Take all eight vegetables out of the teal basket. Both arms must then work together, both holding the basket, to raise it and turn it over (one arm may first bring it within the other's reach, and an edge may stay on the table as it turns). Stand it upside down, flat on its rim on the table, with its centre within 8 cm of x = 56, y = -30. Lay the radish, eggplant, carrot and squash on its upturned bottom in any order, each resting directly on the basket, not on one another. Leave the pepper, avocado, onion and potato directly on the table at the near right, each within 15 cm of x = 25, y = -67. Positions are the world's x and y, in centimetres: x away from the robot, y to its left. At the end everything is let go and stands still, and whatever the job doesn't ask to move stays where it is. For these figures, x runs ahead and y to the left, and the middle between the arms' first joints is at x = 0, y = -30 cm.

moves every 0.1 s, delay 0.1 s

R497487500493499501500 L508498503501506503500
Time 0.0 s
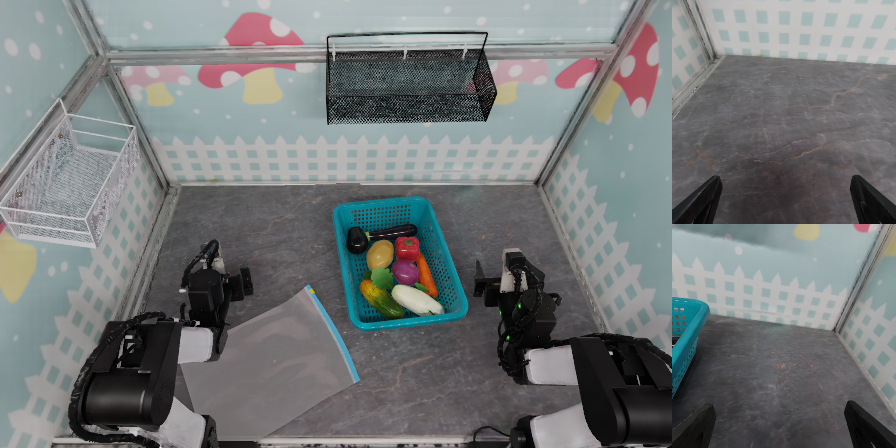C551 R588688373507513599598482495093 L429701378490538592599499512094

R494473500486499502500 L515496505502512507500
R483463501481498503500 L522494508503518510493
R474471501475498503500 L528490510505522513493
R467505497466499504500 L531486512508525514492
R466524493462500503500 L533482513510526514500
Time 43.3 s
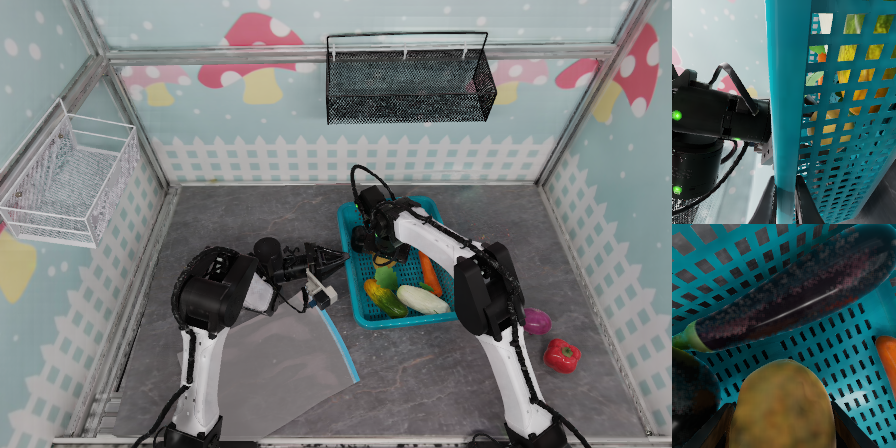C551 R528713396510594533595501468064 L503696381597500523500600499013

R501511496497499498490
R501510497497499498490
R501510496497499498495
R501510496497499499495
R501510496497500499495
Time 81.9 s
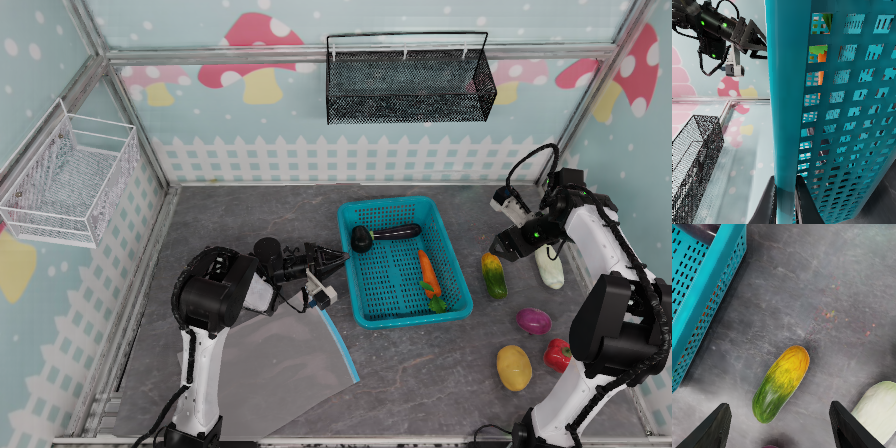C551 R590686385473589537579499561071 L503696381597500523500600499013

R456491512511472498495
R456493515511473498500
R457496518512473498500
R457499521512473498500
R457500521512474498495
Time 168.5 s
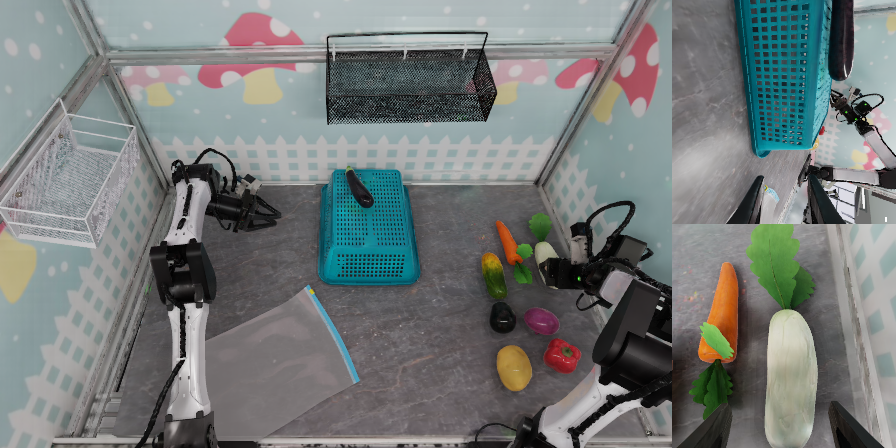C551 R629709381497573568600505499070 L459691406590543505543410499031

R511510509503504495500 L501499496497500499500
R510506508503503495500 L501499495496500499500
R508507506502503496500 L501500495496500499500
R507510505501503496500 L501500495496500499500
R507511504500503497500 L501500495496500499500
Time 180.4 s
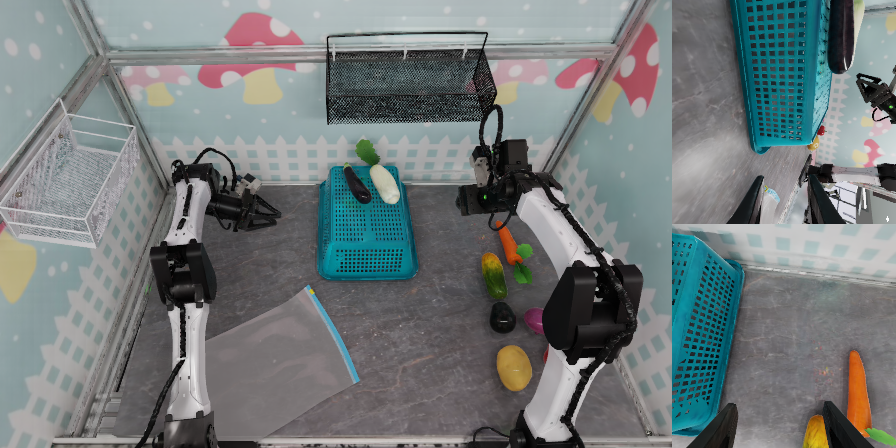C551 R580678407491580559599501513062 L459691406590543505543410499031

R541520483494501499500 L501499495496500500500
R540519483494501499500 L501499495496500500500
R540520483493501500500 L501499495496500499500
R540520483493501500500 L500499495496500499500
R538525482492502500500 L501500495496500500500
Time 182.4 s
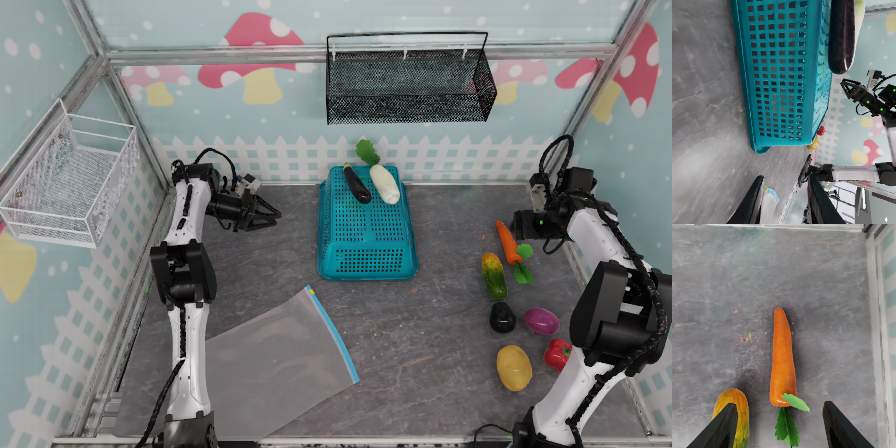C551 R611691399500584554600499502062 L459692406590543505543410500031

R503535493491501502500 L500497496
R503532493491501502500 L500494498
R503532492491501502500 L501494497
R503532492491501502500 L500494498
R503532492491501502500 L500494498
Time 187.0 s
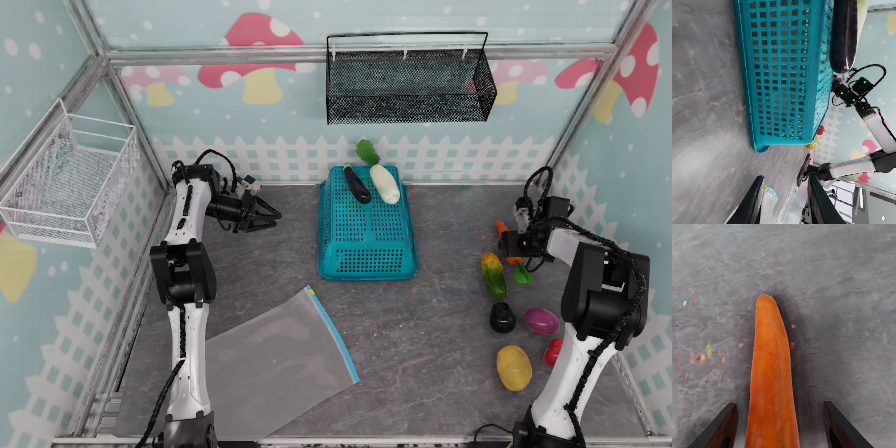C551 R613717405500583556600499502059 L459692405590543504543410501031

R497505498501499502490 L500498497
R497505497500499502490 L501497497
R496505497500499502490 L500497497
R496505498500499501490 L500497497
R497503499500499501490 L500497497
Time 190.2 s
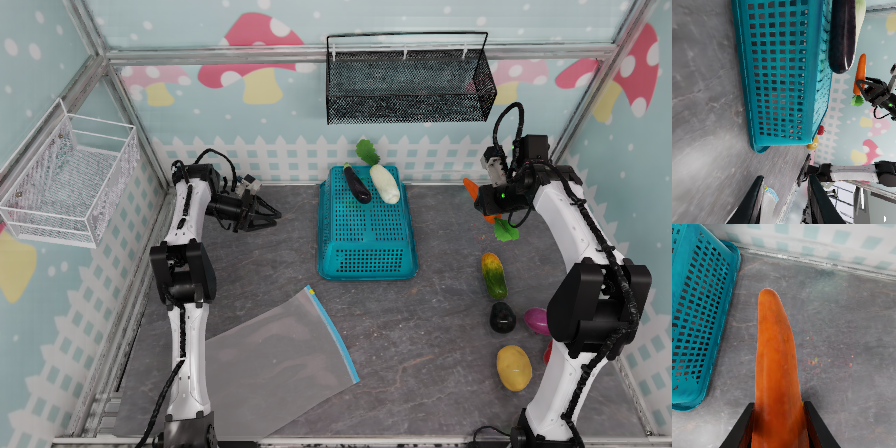C551 R579677406486584552598503522033 L459692405590543505543410500031

R464484499505503498500 L500499497
R465483500505503498500 L500498497
R464484500505503498500 L501498497
R465484501505503499500 L501498497
R465485503506503499500 L500498497
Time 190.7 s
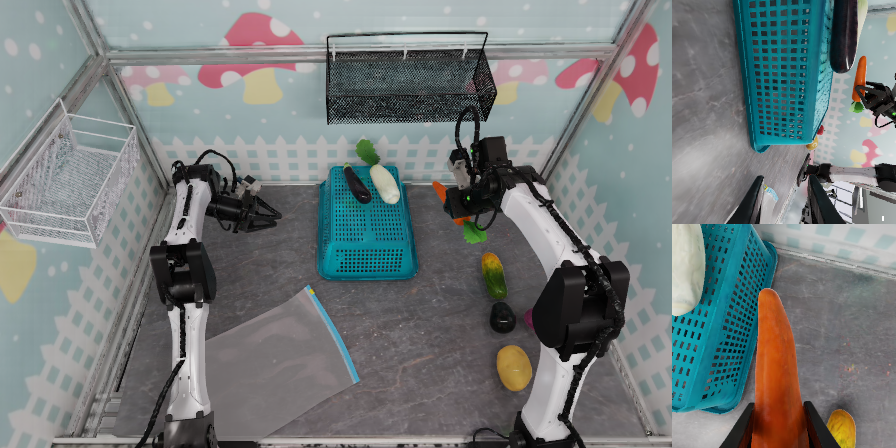C551 R561678404485584551597502526033 L459692405590543504543410501031

R465485505506503499500 L500499497
R464486507506503499500 L500499497
R463488509505502499500 L501499497
R463492508504502499500 L500499497
R463495507503503499500 L500500497
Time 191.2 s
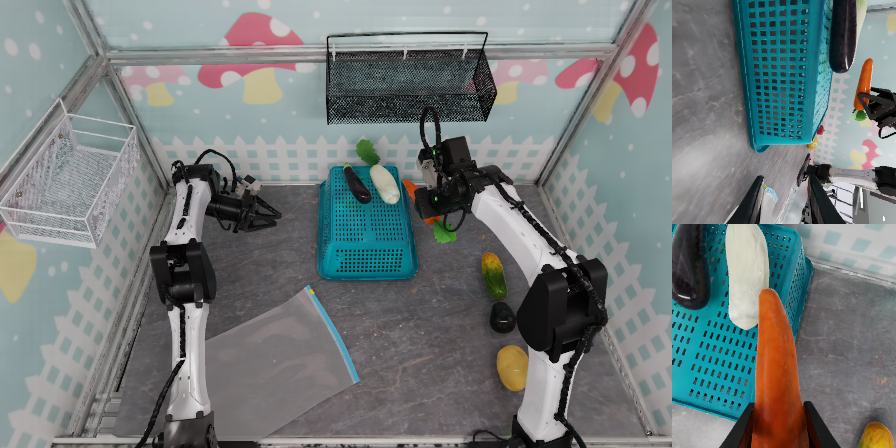C551 R543676405482583554596502529033 L459691405590543505543410500031

R464496504502503498500 L500500497
R464496504502503498500 L501500497
R464496503502503498500 L501500497
R465497502502503498500 L500500497
R468497502501503498500 L500500497
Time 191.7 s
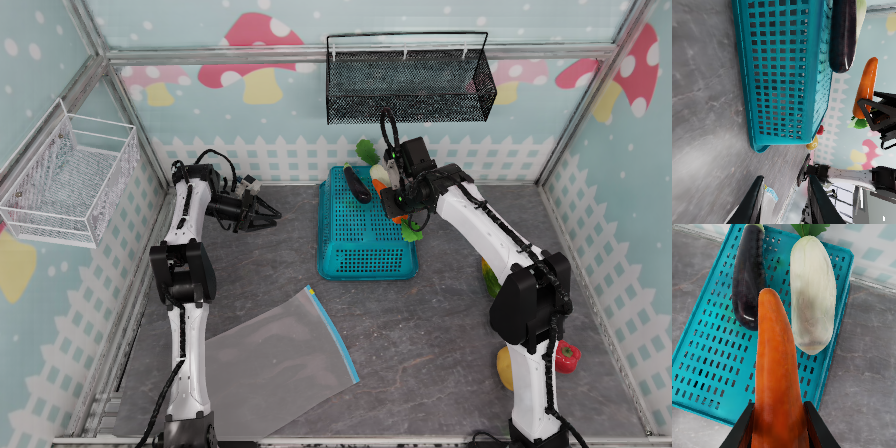C551 R525676405480582554594502533033 L459691405590543505543410500031

R471497502501503498500 L500500497
R476497502501503498500 L501500497
R479499501501503497500 L500500497
R481501500501503497500 L500500497
R482502501501503497500 L500500497
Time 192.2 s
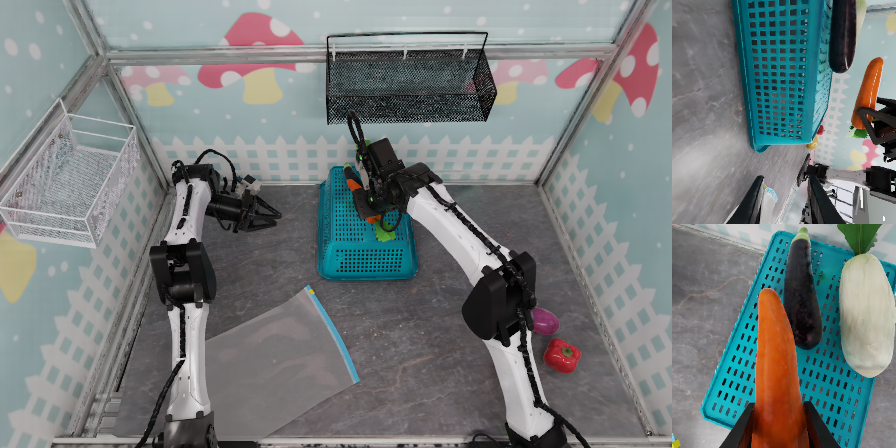C551 R511677406478581554594502535033 L459691405590543505543410500031

R488509501501503497500 L501500497
R494513502501502498500 L501500497
R500517503501503498500 L500500497
R500517506503503499500 L500500497
R499509508505502500500 L500500497
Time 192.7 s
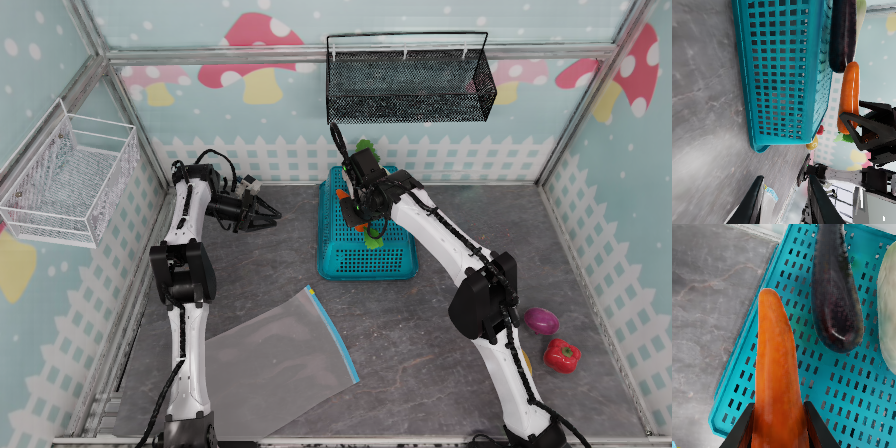C551 R507686405480584550593501536033 L459691405590543505543410500031

R499503509506502501500 L501500497
R499492508507502501500 L500500497
R500490508507502502500 L500500497
R500490507506502501500 L500500497
R502490505506502501500 L501500497
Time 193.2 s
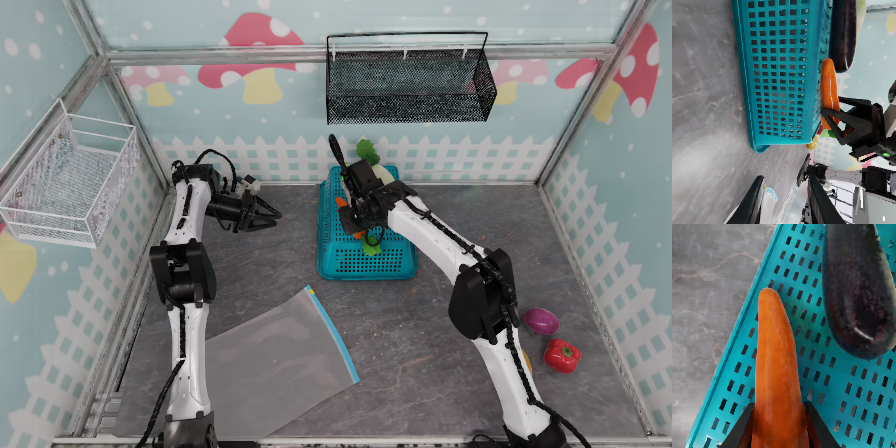C551 R506692406480584551593501536033 L459691405590543505543410500031

R503492503504502500500 L501500497
R503495502504502500500 L500500497
R504496502503502499500 L500500497
R504498501503502499500 L500500497
R504500501502502499500 L501500497
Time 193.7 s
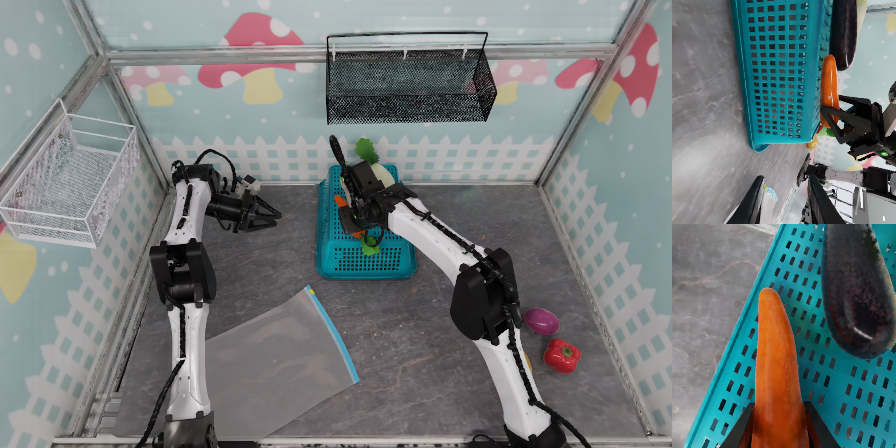C551 R505692407478582553593501536033 L459691405590543504543410501031

R505500500502502498526 L500500497
R505501500501502498526 L500499498
R505499500502502498517 L500499498
R506498501501502498500 L501499498
R506498500501502498500 L500500498
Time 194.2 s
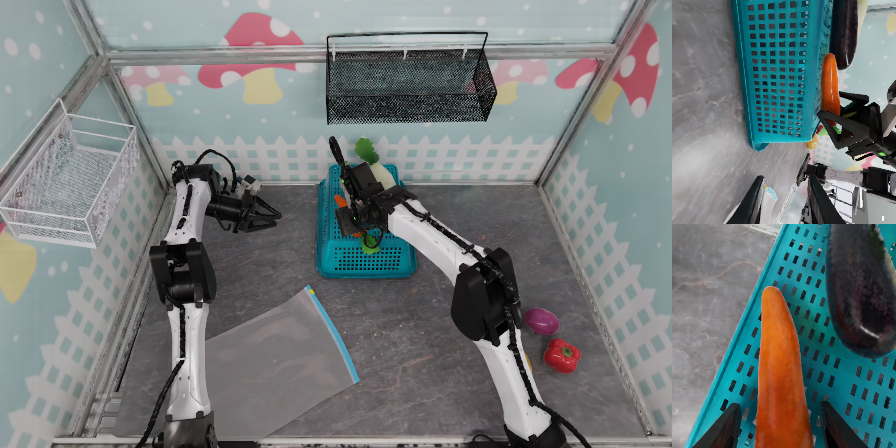C551 R505693407478581554593502536057 L459691405590543504543410501031

R507498500501502498500 L500500498
R506498500501502498500 L500500498
R506498499 L501501497
R505498499 L501503496496500500500
R504498498 L500503496496500500500
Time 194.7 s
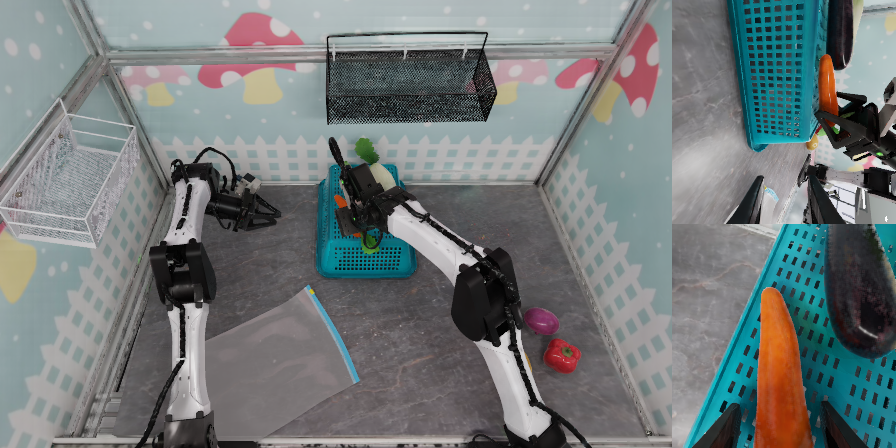C551 R505693407479581555593500536057 L459690406590543505543410499031

R503498498 L500503496496500500500
R503498498 L500503496496500500500
R502498499 L500504496496500500500
R501498499 L500504495496500500500
L500504495496500500500
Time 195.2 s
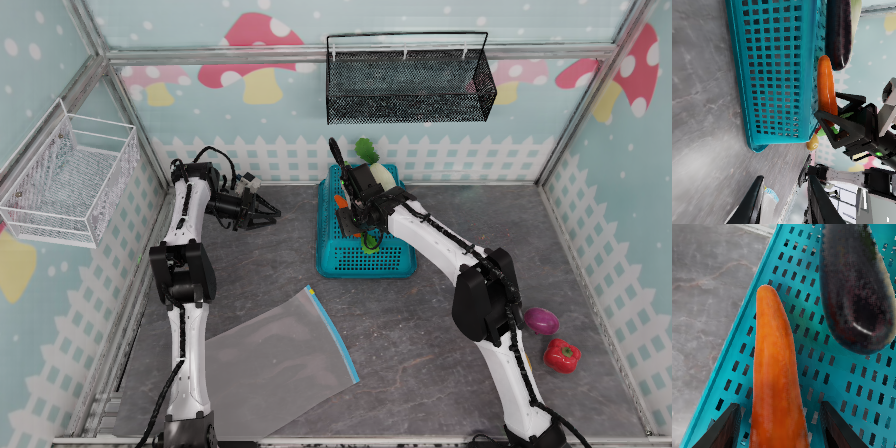C551 R506693407480581555594499535057 L459690406590543505543410498031

L501504495496500500500
L501503496496500500500
L500501497
R499498500 L500499498
R499498500 L500499498
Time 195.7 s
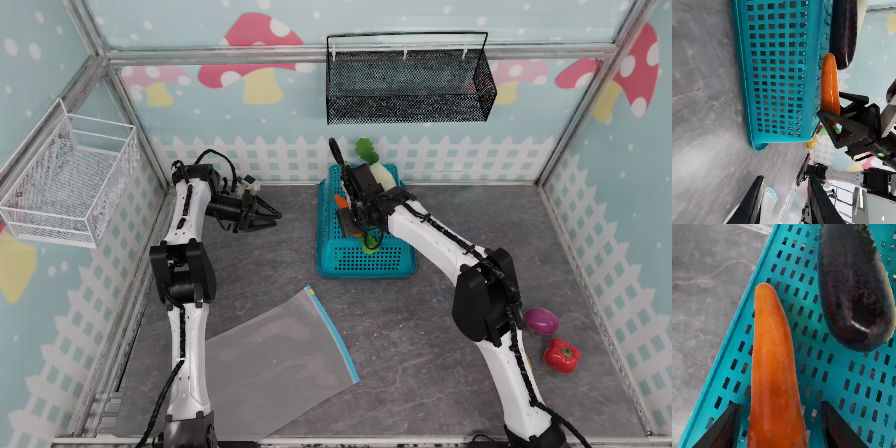C551 R506693406481582555594499535057 L459691405590543505543410500031

R499498500 L500499497
R499498500 L500500497
R499499501 L500501496497500500500
R499498501 L500501496497500500500
R499498501 L500502496497500500500
R498499500 L500501496
R500479496500500500500 L500502496
R502460491499500500500 L500501496497500500500
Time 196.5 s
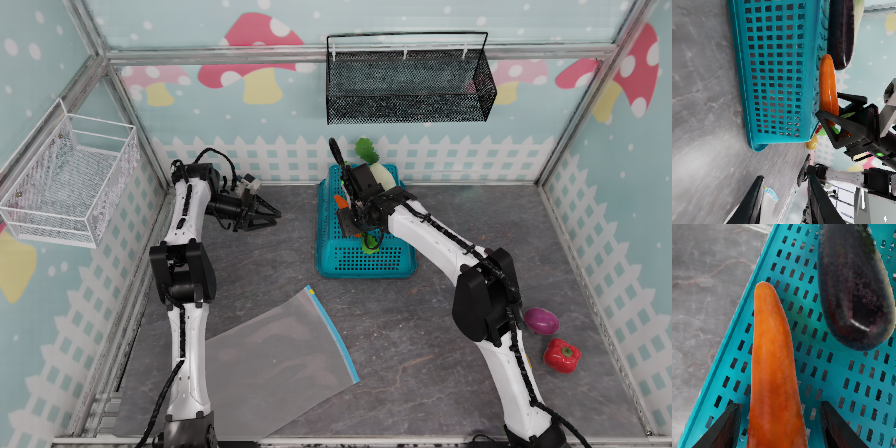C551 R507692406481582553594499535057 L459691406590543505543410500031

R509448487498501500500 L500502496
R515447486496502500500 L501501497
R528472481493502498500 L500500497
R536491480492502497500 L500499497
R545512481490502496500 L500499497
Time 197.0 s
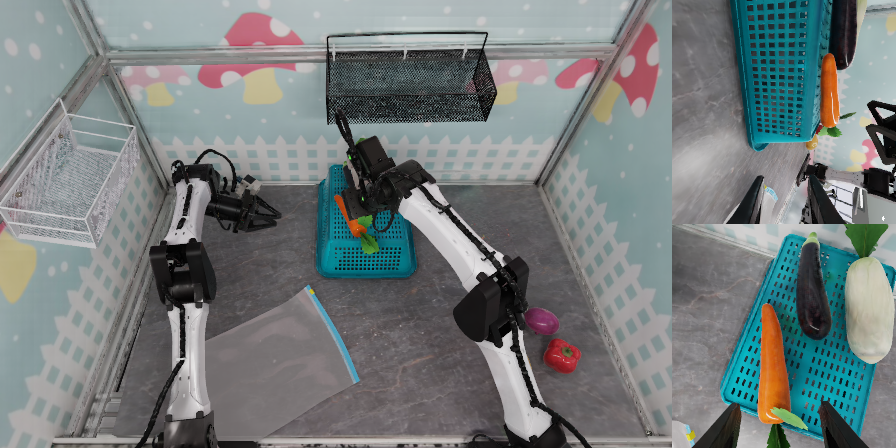C551 R513673400483584552594499533057 L459691405590543505543410501031

R544511486493501498500 L500499497
R539503489496500500500 L500499497
R535498491499499501500 L500499497
R533496494500498502505 L501499497
R533499494500498502505 L500499497
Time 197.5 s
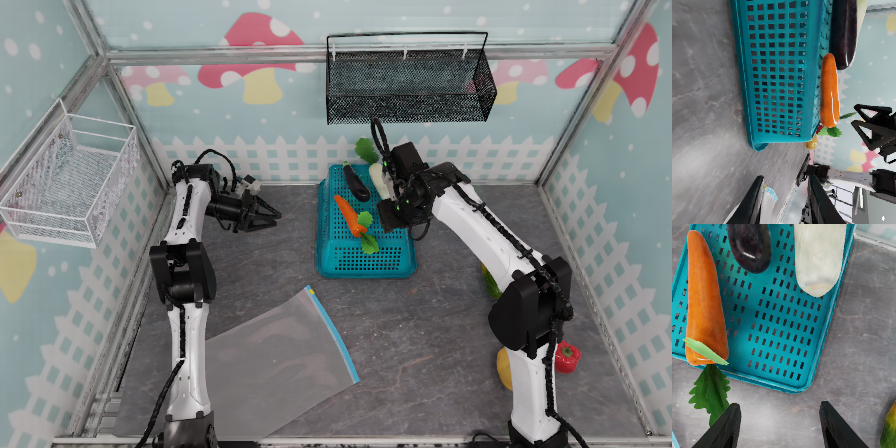C551 R533677392490590542596498529059 L459691405590543504543410501031

R534500495499498502505 L500499498
R534502494499497502500 L500498498
R533502493499497501500 L501498498
R534503492499497501500 L500498498
R534502492501499502500 L500498498
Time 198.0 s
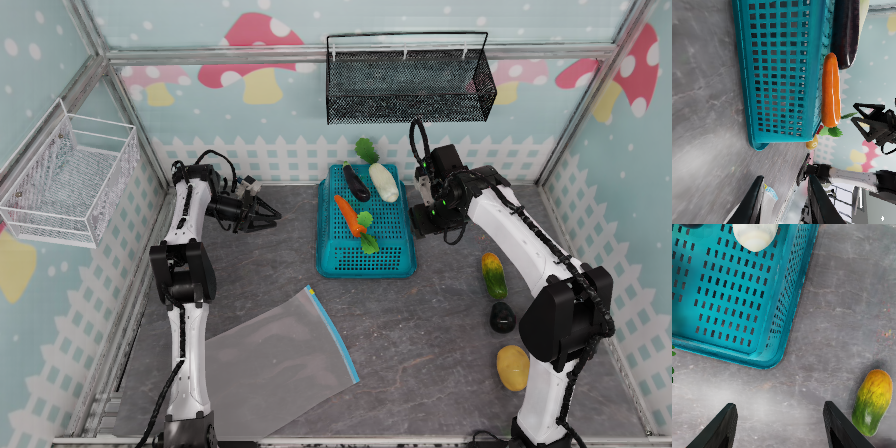C551 R550677388491592537596498527062 L459692405590543504543410501031

R535503492502501502500 L500498498
R535503492504502502500 L501498498
R534502495506502502500 L501498498
R534503496506502502505 L500498498
R534503497506502502505 L500498498
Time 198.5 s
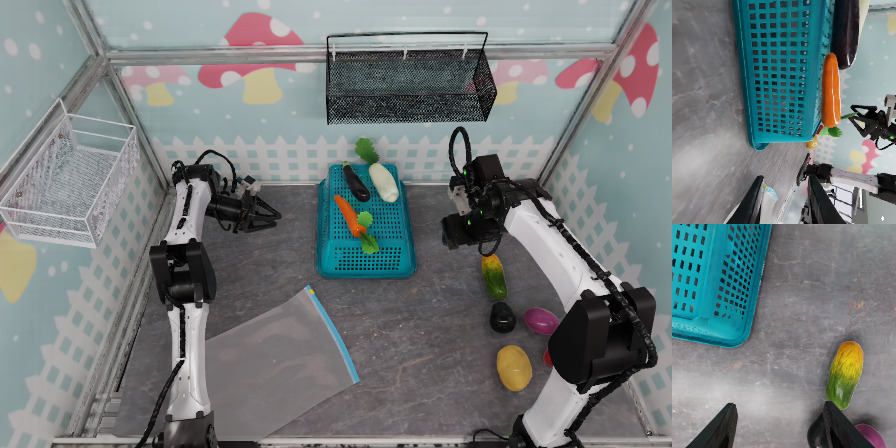C551 R567678380494593537598498520064 L459692405590543504543410501031

R535503498506502502500 L500498498
R535504498506502502500 L501498498
R535507498506502502500 L500498498
R534510498506503502500 L500498498
R530518501506503502505 L500498498
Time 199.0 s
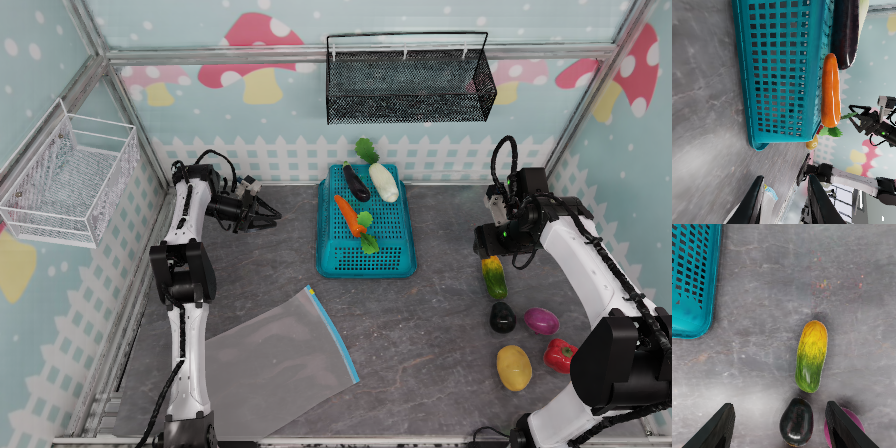C551 R584680375497592540599499511066 L459691405590543505543410501031

R527524503507504502505 L500500497
R519530508507503502505 L500500497
R513529512507502502500 L501500497
R507523516508502501500 L501500497
R504514516508500501500 L500500497
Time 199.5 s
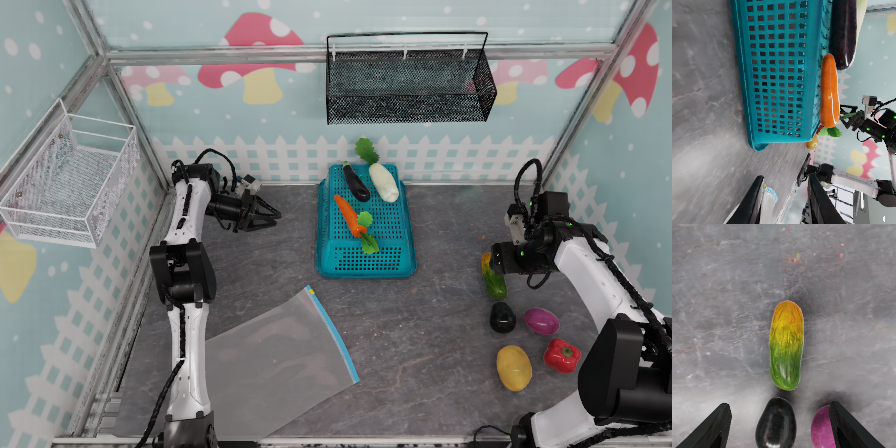C551 R593691372499591541600499503071 L459691405590543505543410500031

R502513515507500501500 L500500497
R501514514506501501500 L500500497
R500516513505501501500 L501500497
R500516512504501502500 L501500497
R500515511504502502500 L501500497
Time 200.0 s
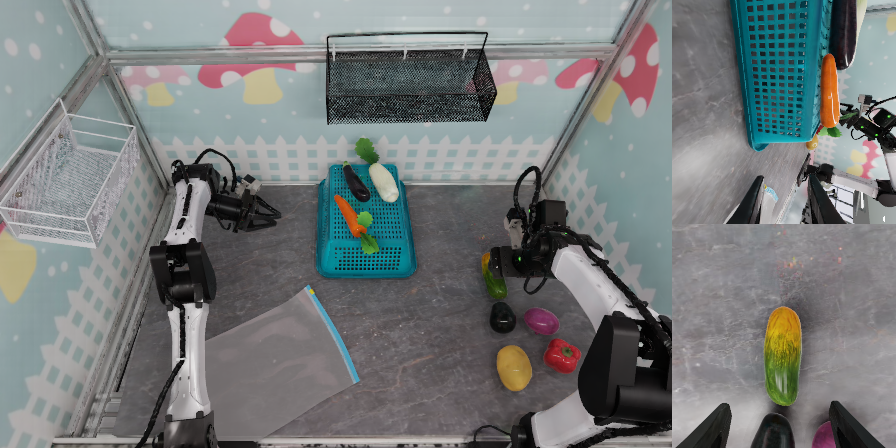C551 R594694374500589545600499503071 L459691405590543505543410500031

R500516511503502502500 L500500497
R500519510502502502500 L500500497
R500518510 L500500497
R500517509 L500500497
R500514508 L500500497
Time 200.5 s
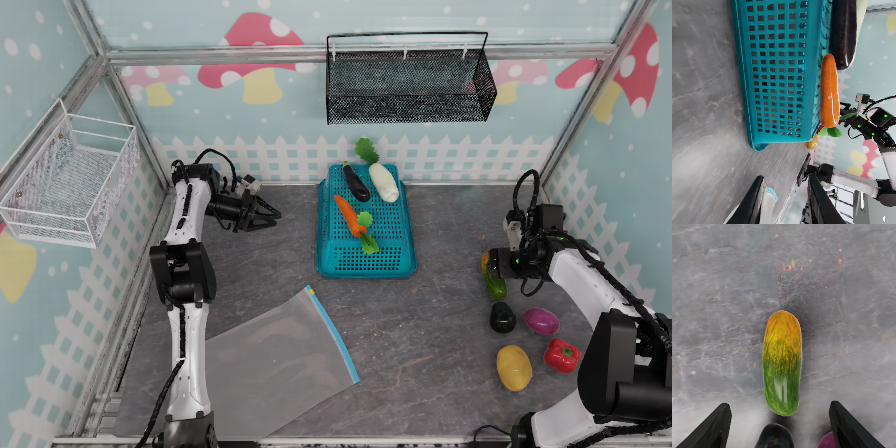C551 R594697375500588547600499501071 L459691405590543505543410500031

R500512507 L500500497
R500511506 L501500497
R499512506 L501500497
R499512506 L500500497
R499510505 L500500498
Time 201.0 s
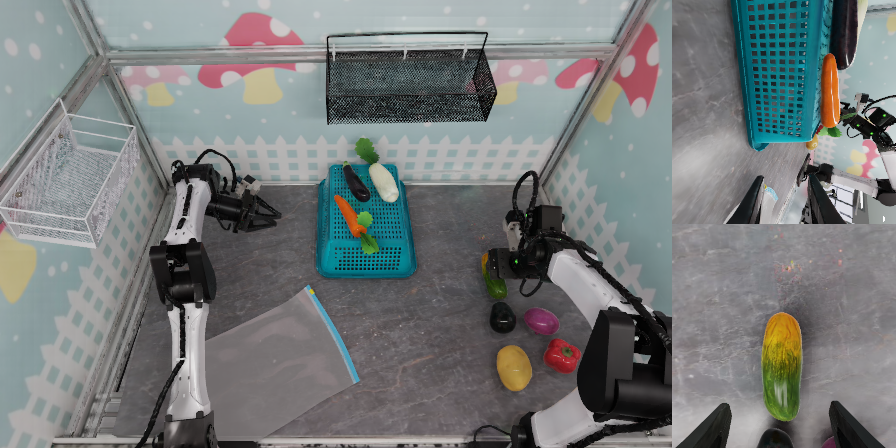C551 R594699376500588547600499501071 L459691405590543504543410501031

R499505504 L500499498
R499500503 L501499498
L500499498
L500499498
L500499498
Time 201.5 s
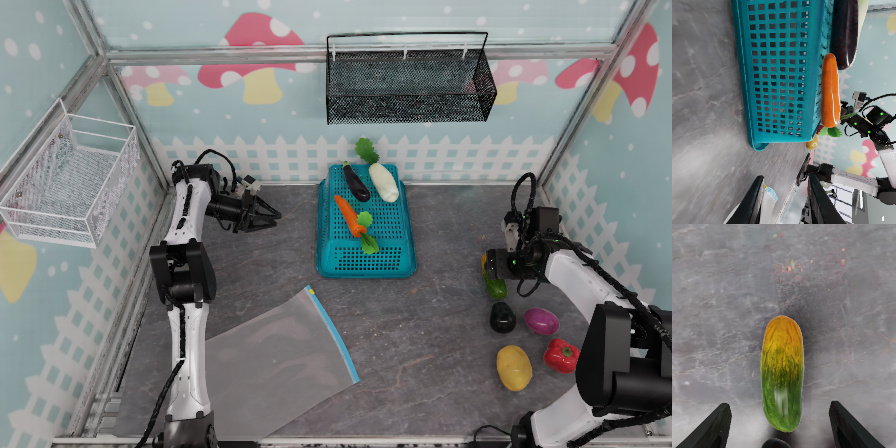C551 R594700377500588548600500501071 L459691405590543505543410501031

L501499497
L501501497
L500502496497500499500
L500502496497500499500
R502513500500501500500 L501502496497500499500
R503526501500502500500 L501502496497500499500
R503534502 L501501497
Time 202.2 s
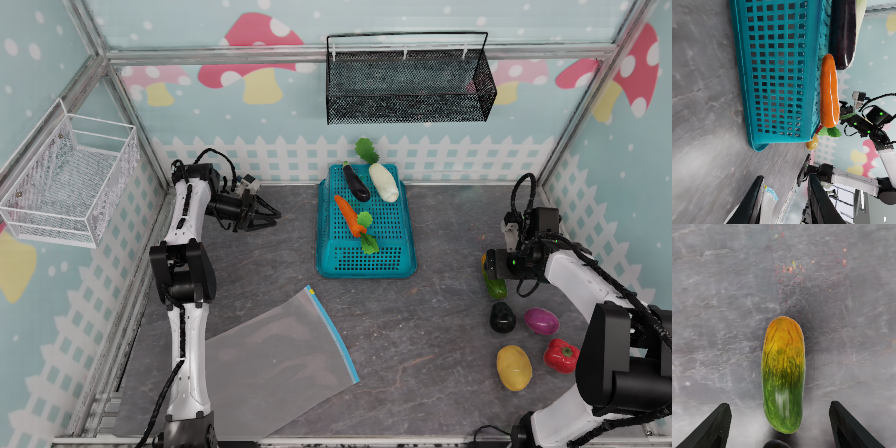C551 R594703377499588547600500500071 L459692405590543504543410501031

R503532504 L500498498
R503522508503501499500 L501496499
R503510509504501499500 L500496499
R503507509504501499500 L500496499
R503507507503501499500 L501496499
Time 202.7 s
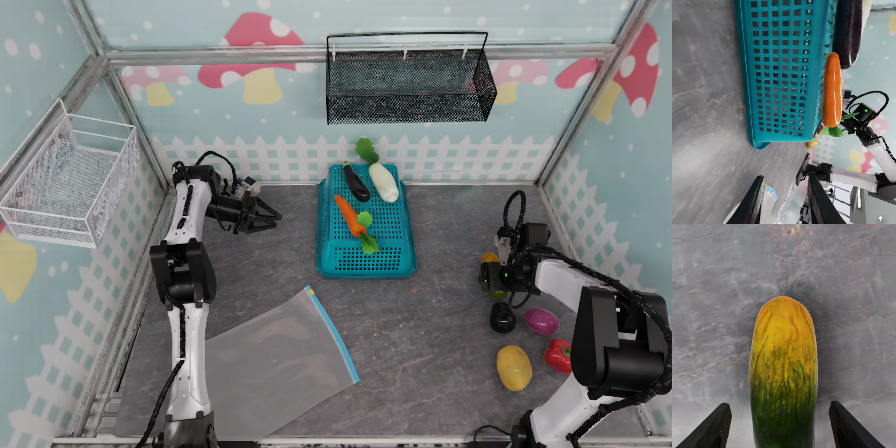C551 R594713377499589546600501500071 L459692405590543504543410502031

R502510505 L501496499
R502511503 L501496499
R502508503 L500496499
R502507503 L500497499
R502507503 L500497499
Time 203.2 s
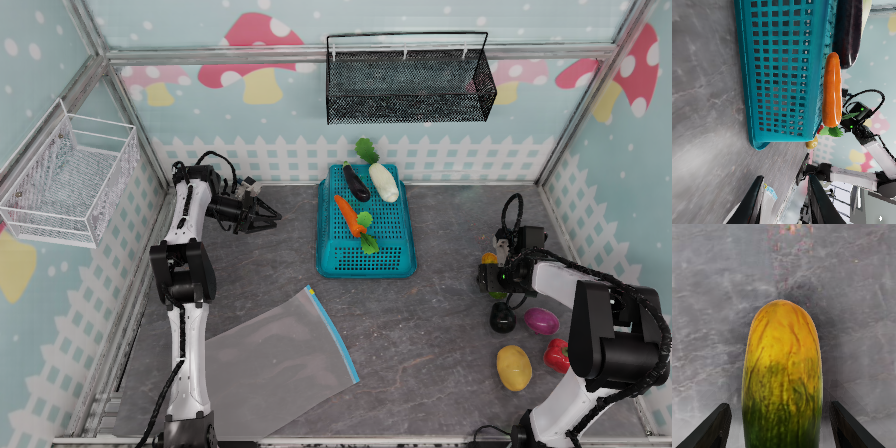C551 R594717378500588547600501499071 L459692405590543504543410502031

R502507502 L501497499
R502505501501501499495 L501497499
R502502501501501499495 L501498499
R502501501501500499490
R502500500501500499490
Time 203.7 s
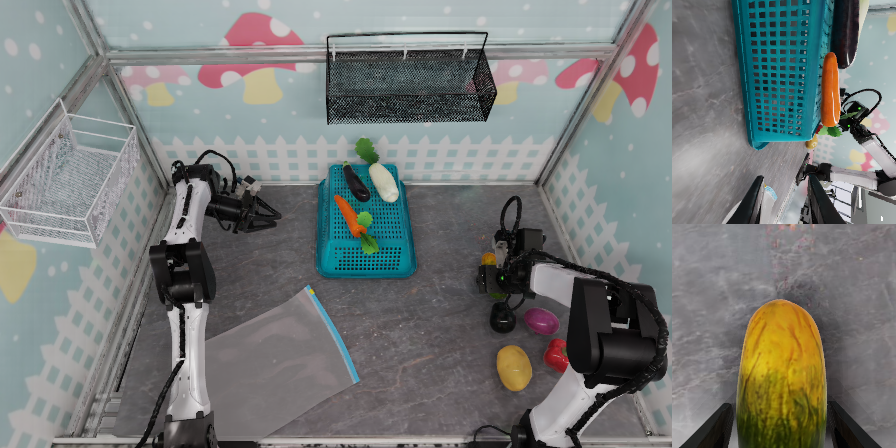C551 R594719379500588547600501499065 L459691405590543504543410501032

R501501500500500499490
R501501499500500499490
R501500500500500499490
R501500500500500499490
R501500500500500499490
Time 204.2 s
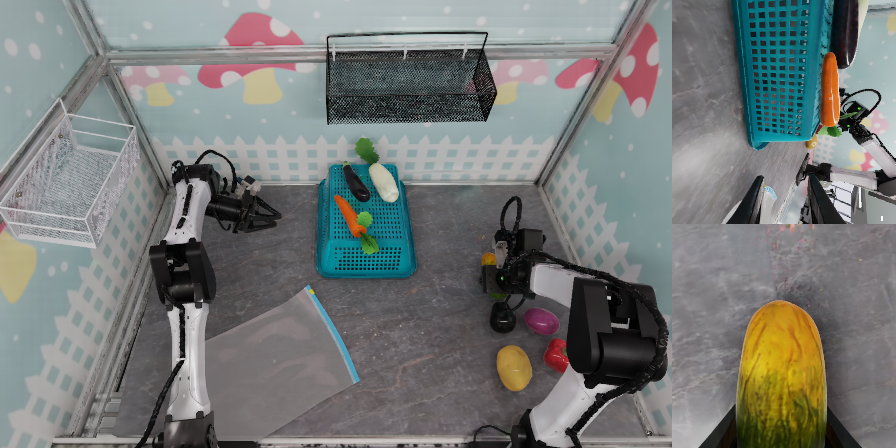C551 R594719379500588548600501499048 L459691405590543504543410501032

R501500499500500499490
R501500499500500499490
R501500499500500499495
R501500499500500499495
R501500499500500499495
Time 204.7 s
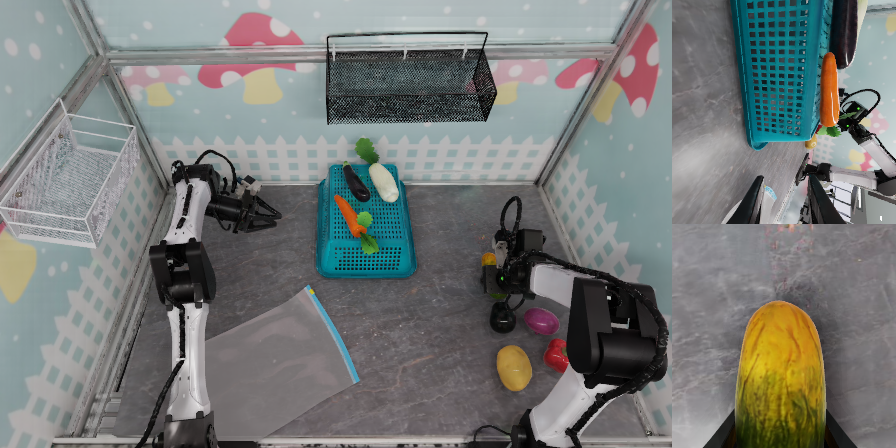C551 R594719379500588548600501499047 L460691405590543504543410501032

R501479500500499500505
R500459500499497500500
R495440501499493500500
R490427505501490500500
R477439506501489500500
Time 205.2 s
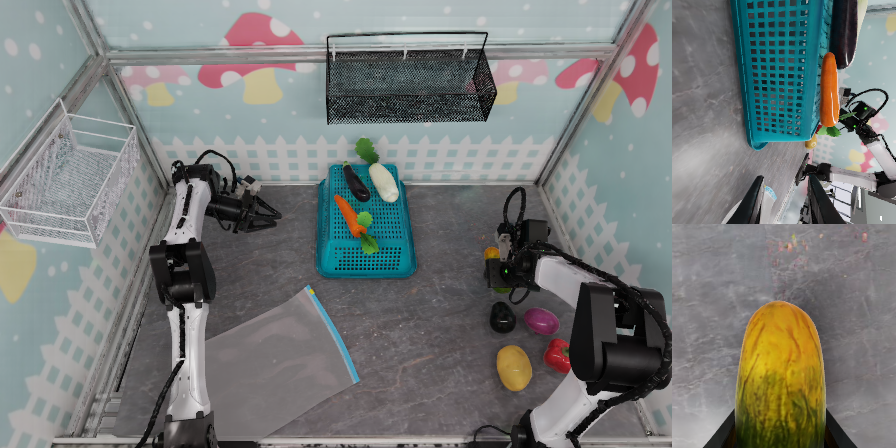C551 R595706381500587549600499502047 L460691405590543504543410501032

R465459503498489501500
R455477502496489502500
R453482505496490502500
R456482510498492502500
R458484513498494502500
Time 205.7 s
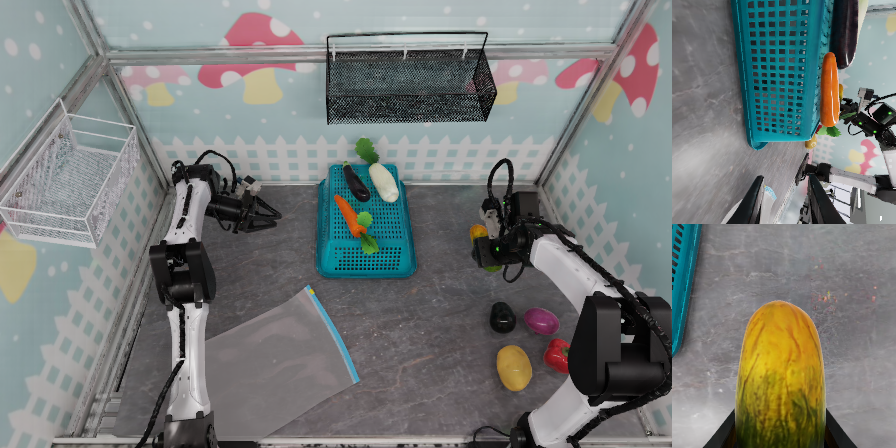C551 R580694385493587548599498516047 L460691405590543504543410502032

R458485512498495501500
R459485513498495501500
R459484513498495501500
R459484513499495501500
R459484512499495501500
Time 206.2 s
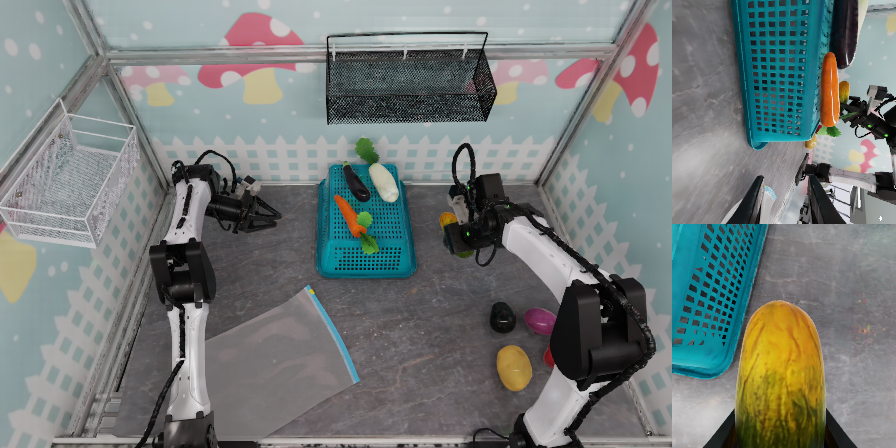C551 R563690391489588547596498526047 L460691405590543504543410502032

R458484511498495501500
R459484512498495501500
R459484512498495501500
R459485510498495501500
R459485509498495501500
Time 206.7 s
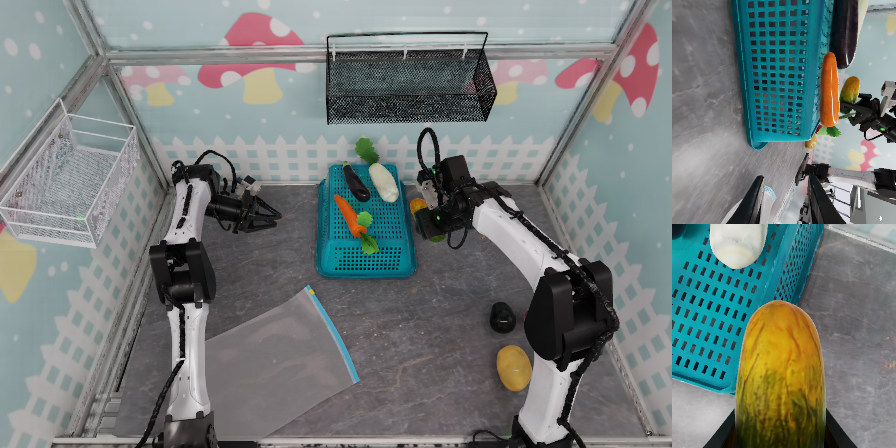C551 R546684398484587546594498535047 L460691405590543504543410502032

R462486508497495501500
R465487507497495500500
R472492504497496500500
R477497501497497500500
R481502499497497500500
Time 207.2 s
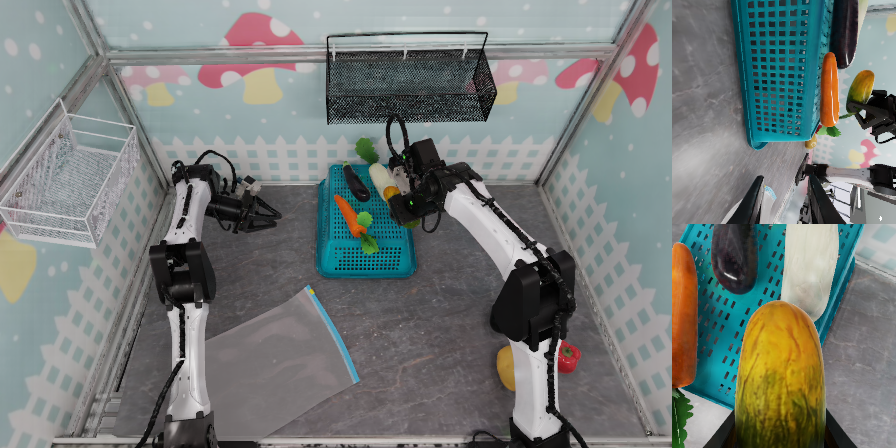C551 R533681403481587544591498542047 L460691405590543504543410502032

R482503501497496500500
R485506500498497501500
R489508499499497501500
R492510498499497501500
R493512499500497501500
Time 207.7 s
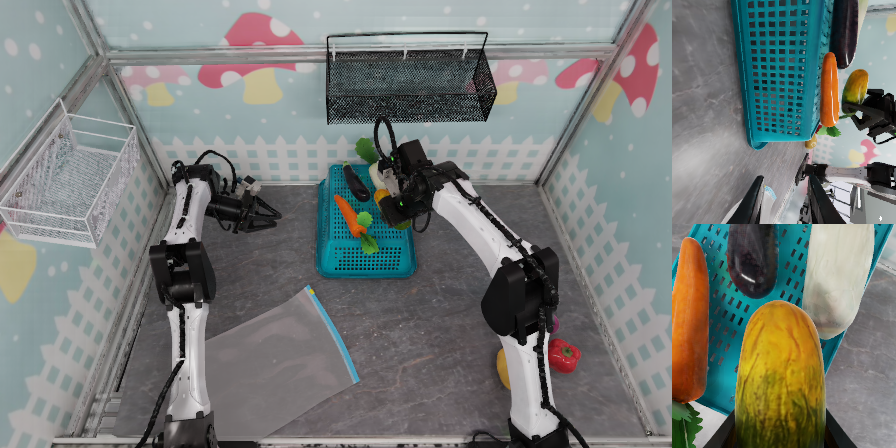C551 R530685403481589541590499544047 L460691405590543504543410502032

R492506500501497502500
R492504501501497502500
R492501502502497503500
R492499502502497503500
R493502500501497502500
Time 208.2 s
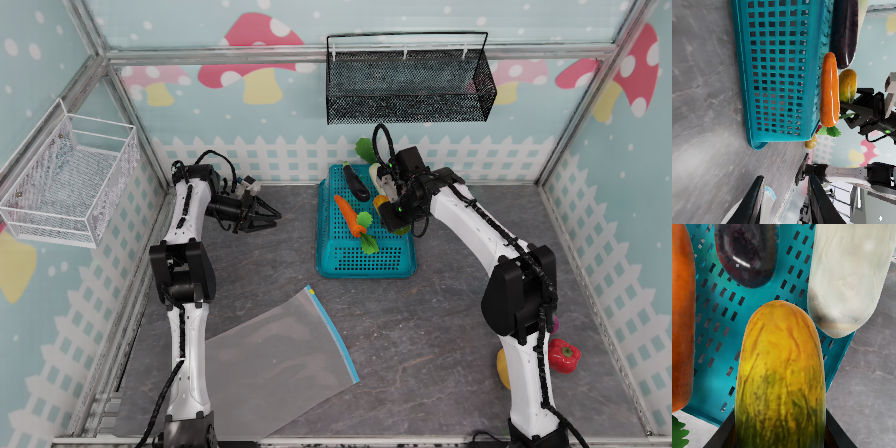C551 R530689403482590540590498544047 L460691405590543504543410502032

R492501500502497503500
R493501500502497503500
R493500499501498503500
R492496500502498503500
R493496499501498503516
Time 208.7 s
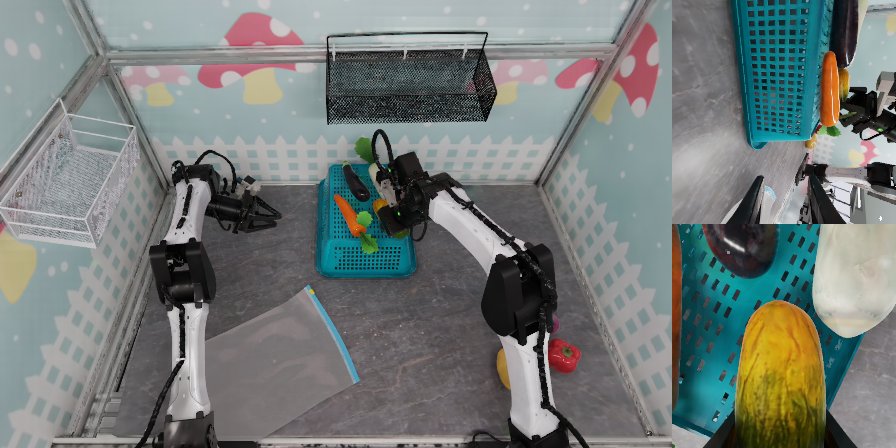C551 R529692404481589541590498545047 L460691405590543504543410502032

R493496498501498503516
R494496497501498502511
R494494498501498503500
R494494497500498502500
R494494496500498502500
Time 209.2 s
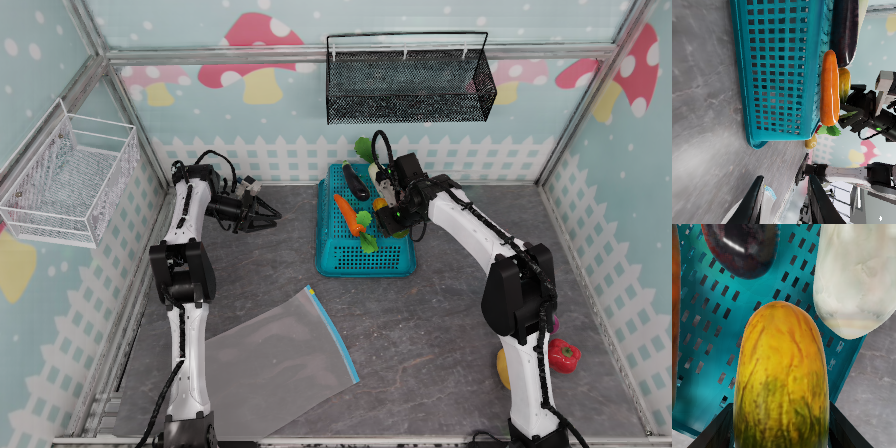C551 R529693404481589542589498545061 L460691405590543504543410502032

R495494496500498502500
R495494496
R497494497
R498494498
R500494499
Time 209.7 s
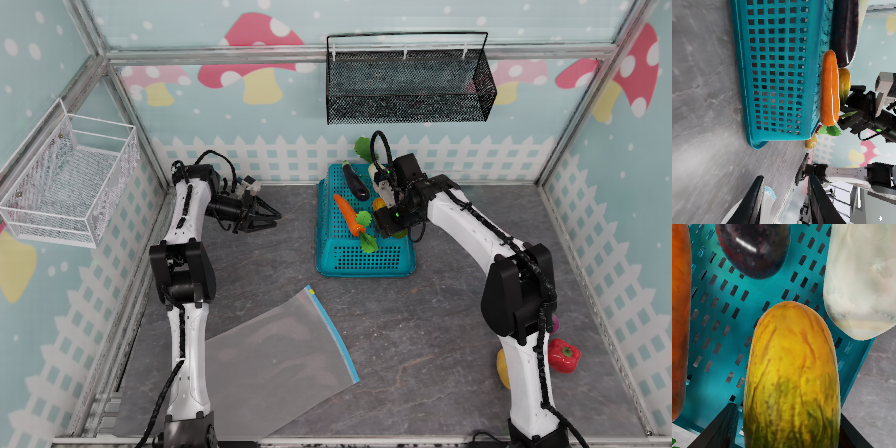C551 R528693403479589541589500546061 L460691405590543504543410502032

R500494499
R501495499
R501497500
hold
hold
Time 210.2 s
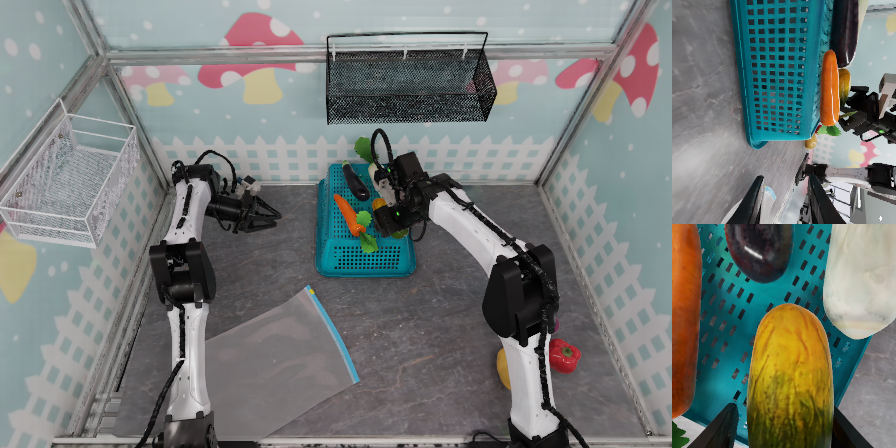C551 R528691403478588541589500546061 L460691405590543504543410502032

R502485499
R503469498
R506452495501500500505
R509445492501500500505
R514458485498500499519
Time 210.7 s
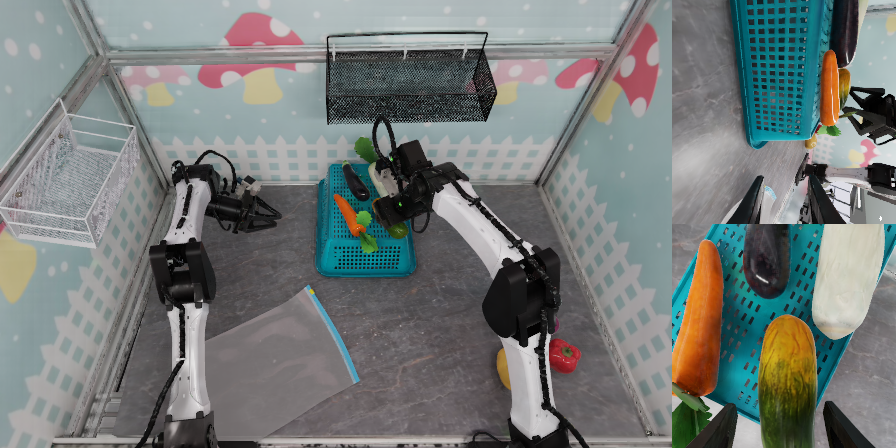C551 R528678403477587543588500547065 L460691405590543504543410502032

R517466481497500498517
R515478482496500498518
R515482486497501499510
R512486491499501500509
R510489494499501500505
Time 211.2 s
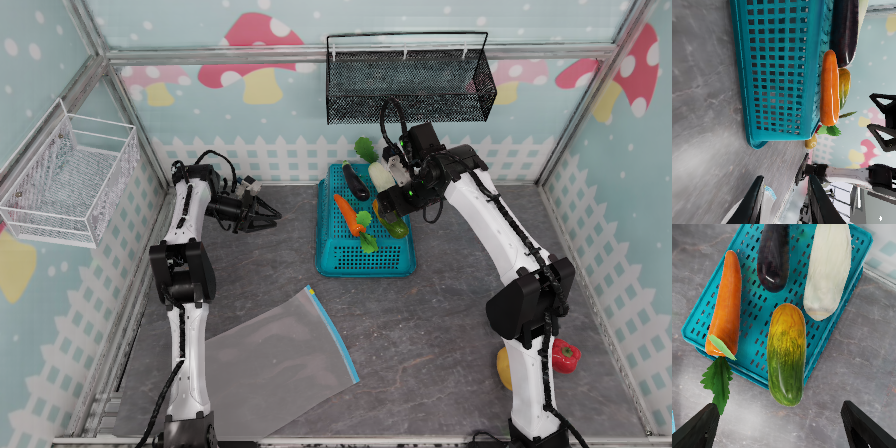C551 R531668397478589541588500548090 L460691405590543504543410502032

R507492497
R505496500
R504498502
R504497503
R504496504
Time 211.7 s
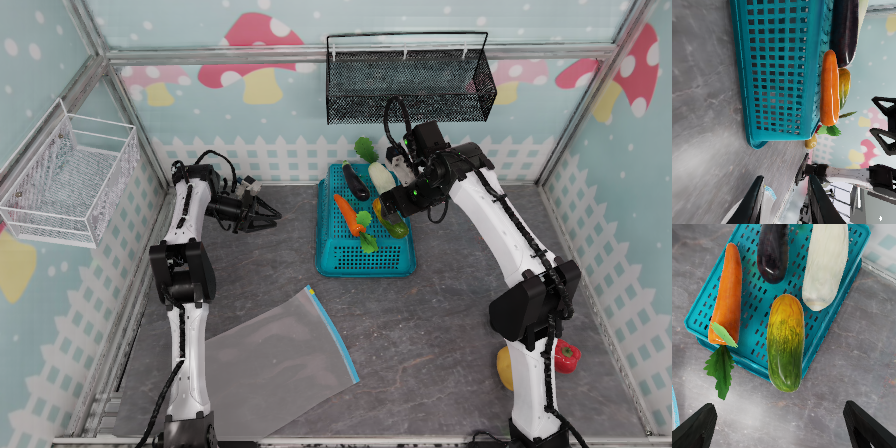C551 R532667395478589540588500548092 L460691405590543504543410502032

R504497504
R503497504
R501498503
R499498502
hold
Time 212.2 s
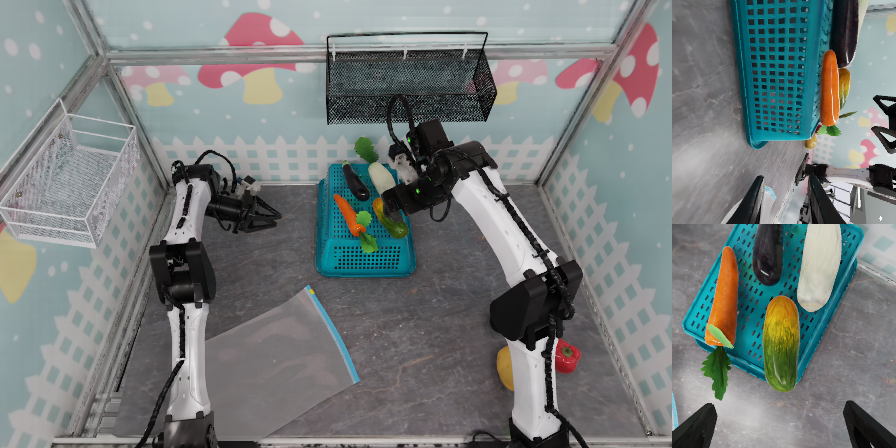C551 R533666396478589541588500547092 L460691405590543504543410502032

hold
R500502500
R500503500
R500503500
R500503500
R500503500
R500503500
R500503500
R500503500
R500503500
R500502500
hold
